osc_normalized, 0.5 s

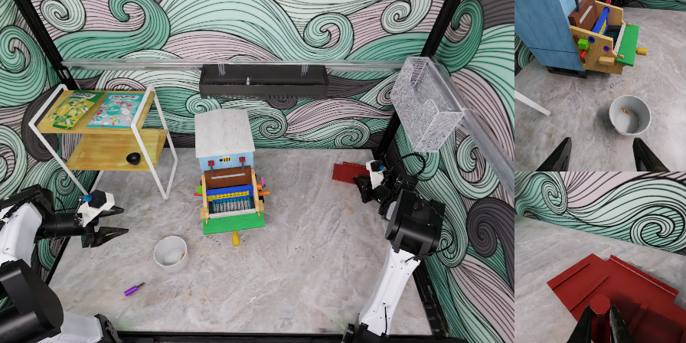R 549 -423 55, 84 47 -27, 48 -88 -3, 17. L 268 294 219, 40 -75 -53, -91 -41 -10, 58. Camera -124 -68 885, 65 1 -76, 1 -100 0

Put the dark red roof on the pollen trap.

[-0.051, 0.085, 0.079, -0.016, 0.026, 0.011, 1.00, 0.094, -0.056, 0.027, 0.055, -0.060, -0.063, -0.26]
